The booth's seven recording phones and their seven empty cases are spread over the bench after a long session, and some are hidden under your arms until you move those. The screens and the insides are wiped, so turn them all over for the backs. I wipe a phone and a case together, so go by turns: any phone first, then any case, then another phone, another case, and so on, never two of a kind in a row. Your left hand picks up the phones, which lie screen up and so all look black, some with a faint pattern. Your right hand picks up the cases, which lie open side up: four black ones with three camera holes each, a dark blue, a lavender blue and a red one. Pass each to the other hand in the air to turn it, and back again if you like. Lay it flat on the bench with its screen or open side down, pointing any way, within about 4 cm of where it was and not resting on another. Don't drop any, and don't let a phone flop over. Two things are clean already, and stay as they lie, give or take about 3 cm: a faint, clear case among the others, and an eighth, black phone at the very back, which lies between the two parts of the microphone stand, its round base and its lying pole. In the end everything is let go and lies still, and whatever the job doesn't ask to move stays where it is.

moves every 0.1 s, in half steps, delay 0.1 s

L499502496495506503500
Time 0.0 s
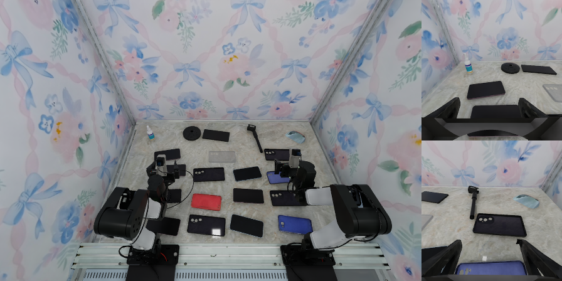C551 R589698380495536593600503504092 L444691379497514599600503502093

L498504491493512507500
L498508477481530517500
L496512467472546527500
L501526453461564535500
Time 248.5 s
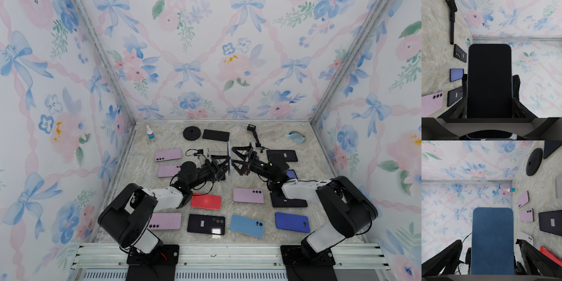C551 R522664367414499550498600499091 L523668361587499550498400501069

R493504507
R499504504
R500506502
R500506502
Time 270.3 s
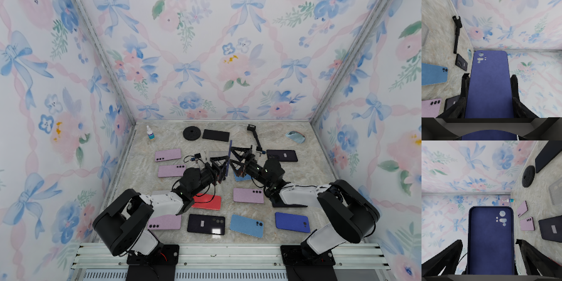C551 R521664367424500565499600499091 L522667361577499564498400501071

R531500465
R552500443
R578502431500502500500 L502500500
R589500437500506500500 L506502501501502504490
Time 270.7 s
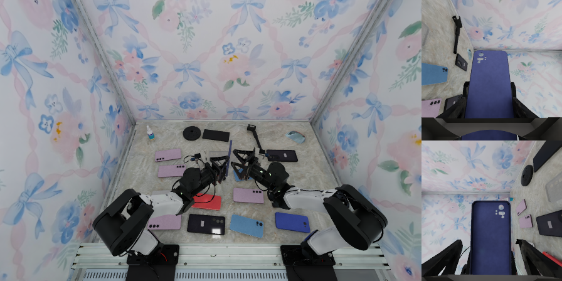C551 R525664362424499565498600499091 L522667361577499564498400501071

R604508479498518500500 L526502511510506520490
R613520517494528499500 L545506519520510534490
R635528552491540496500 L573512524534520557490
R651532563488548498500 L589526523541526575490
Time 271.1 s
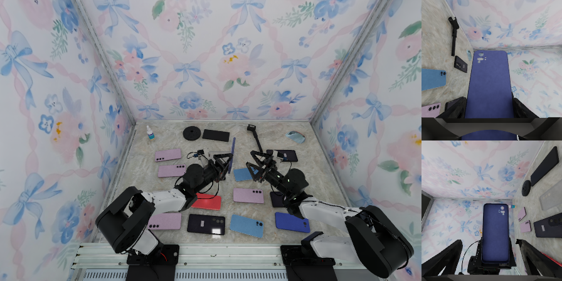C551 R542661361433495574496600504091 L526665364578500563505400494071

R664524557490552498500 L597534514549536587490
R668522548492552500500 L595542504552542593490
R671522532492552500500 L594556497554548594490
R673522520494552501500 L593564493554554594490
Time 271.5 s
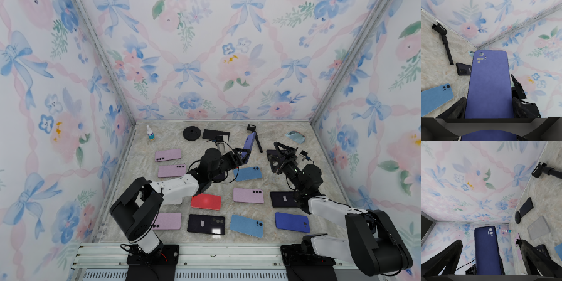C551 R574661373462496593498600503091 L545664369584516552539416462071

R674522504493552503500 L608582500552558589490
R674522492493552503500 L617596506553562585490
R659522479493548503500 L625620507552568579490
R644520472493544503500 L626638503551572575490
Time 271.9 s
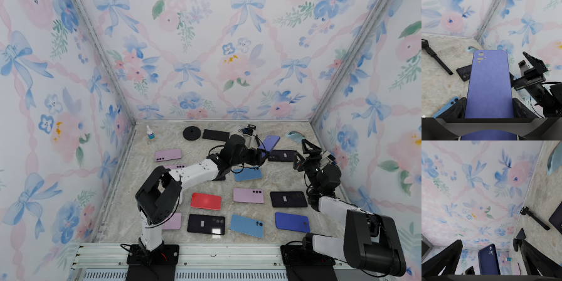C551 R600662375489496599499600504091 L563670373586533538551445434071

R599520474493530503500 L614654489550576568490
R561520477493520505500 L606662475551580565490
R525520484495508505500 L579660460545576555490
R508520489495504505500 L558654454538570548490
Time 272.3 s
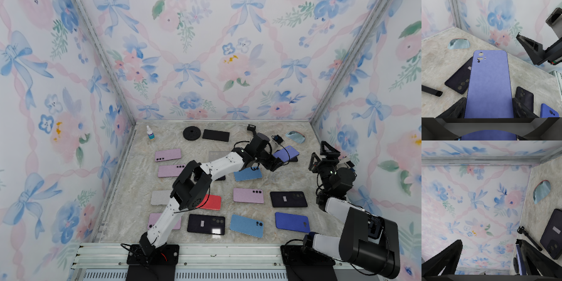C551 R617662373507496600500600504091 L585691375583551521535481408071

R502520490495502505500 L524644458524552535490
R500520490495500505500 L506628469514538525490
R500520492495500505500 L492604478503524515490
R500520492495500505500 L492580486500516508490
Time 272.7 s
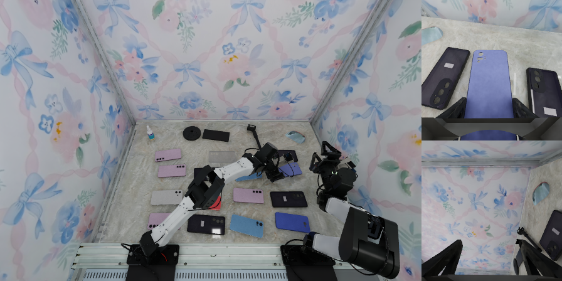C551 R618662372508496600500600504091 L591712370577563510514498401071

R500516492495500503500 L494554489497510504490
R499512494 L496540491498508500490
R501506496 L494538489496506501490
L492538488493506503490
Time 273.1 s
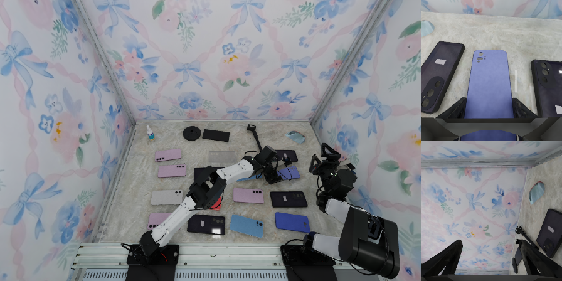C551 R618664372508498600499600502091 L591717370577564509512501401071

L492534488493506503490
L492534488493506503490
L492534488493506503490
L490534488493506503490
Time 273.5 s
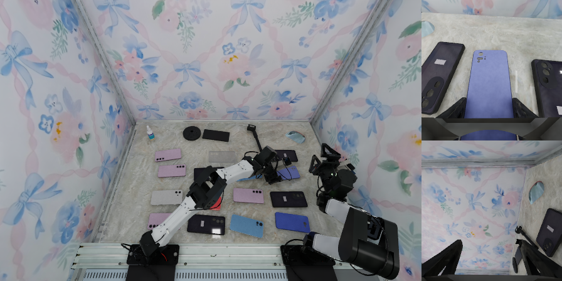C551 R618664371508499600498600502091 L591717370577563509511501401071

L490532488493504505490
L493524493495504503490
L497510495
hold
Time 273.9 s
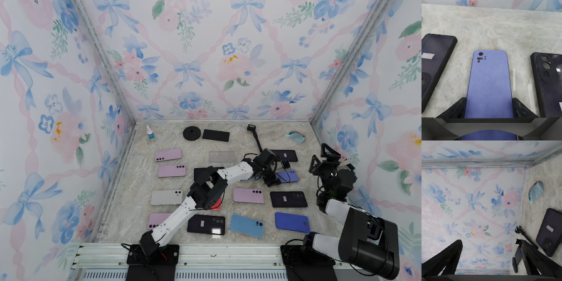C551 R618664371508499600498600501091 L590722367576564506508498400071

L498496500
L498496500
L498496500
L498496500
L498496500
L498496500
L498496500
L498496500
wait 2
L498496500
L498496500
hold
L498496500
hold
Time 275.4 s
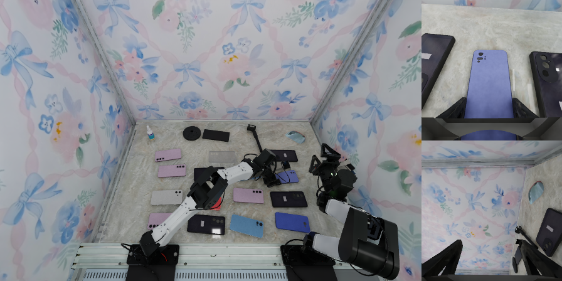C551 R618664371508499600498600501091 L590722367577564505508498400071

hold
L498496502
L498496500500498502521
L500494500500498502521
L500486502500498500519
L501476506
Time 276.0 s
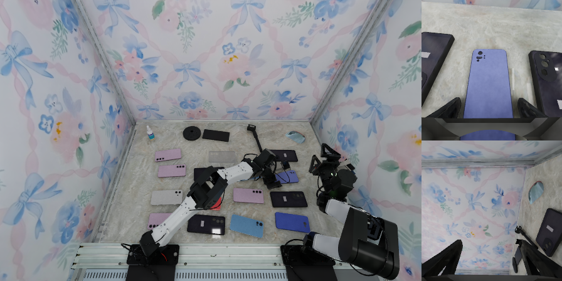C551 R618664371508499600498600501091 L590722367576565504508498400091

L503440507
L505404507
L508358510503498494500
L514320515508498491500
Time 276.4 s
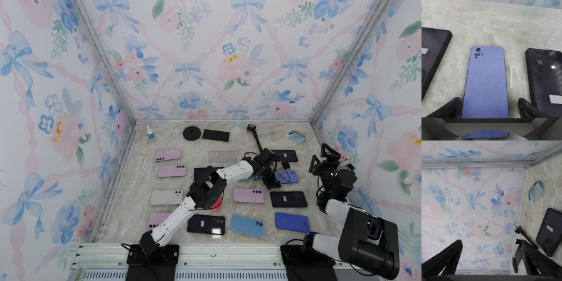C551 R618664371508499600498600501091 L588718366573568502508495400091

L514332515508498489500
L507368507505498493500
L498434502
L496480499
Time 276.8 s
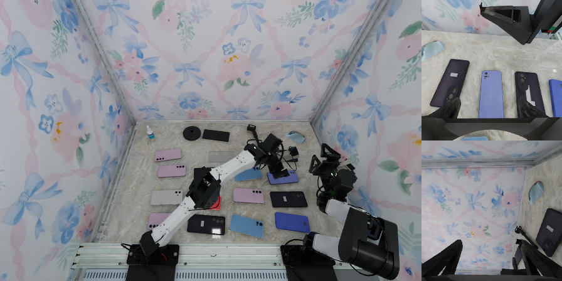C551 R618664371508499600498600501091 L591695368577564505508499400091

L498512502
L503508505
L508502510
L510498510503498494500
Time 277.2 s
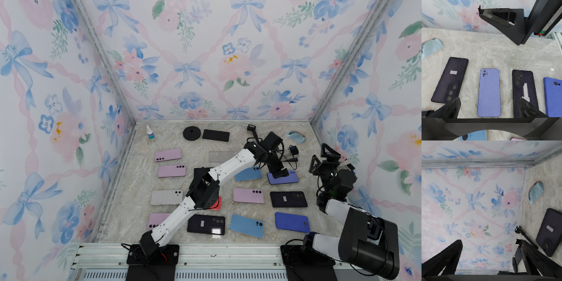C551 R618664371508499600498600501091 L589694367575566504508497400091

L510498512505498495500
L510502510
L509502508
L507504505
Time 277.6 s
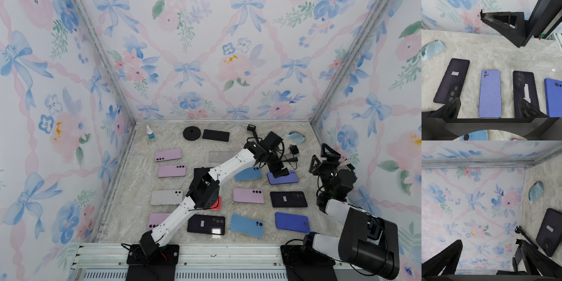C551 R618664371508499600498600501091 L590693368576565505508498400091

L505506505
L502510502
L500512500
L500508498
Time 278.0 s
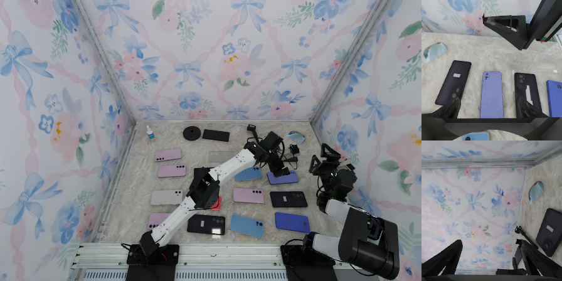C551 R618664371508499600498600501091 L591693368577564506509499400091

L498506498
L498506498
L498506500
L498506498
L498506500
L498504498
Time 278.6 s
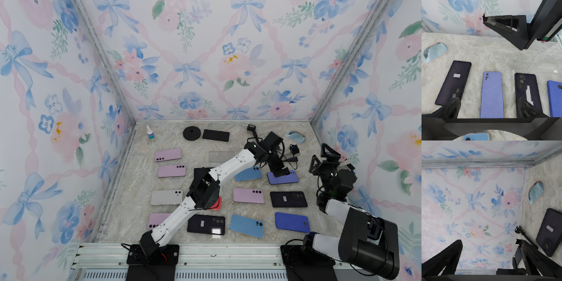C551 R618664371508499600498600501091 L591693368577564506509499400091

L498504498
hold
hold
hold
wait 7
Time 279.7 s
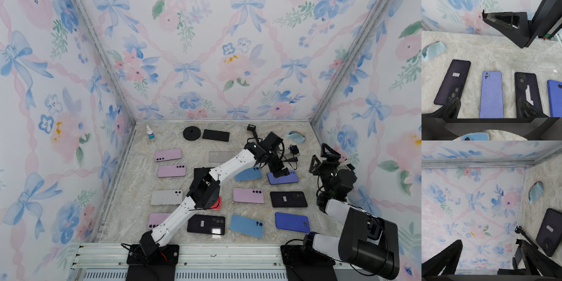C551 R618664371508499600498600501091 L590694368576565506509499400091

hold
hold
hold
hold
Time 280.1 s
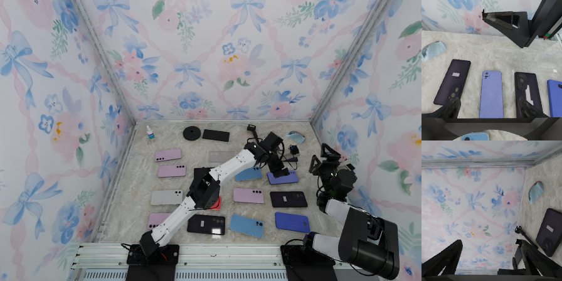C551 R618664371508499600498600501091 L590694368576565506509499400091

done
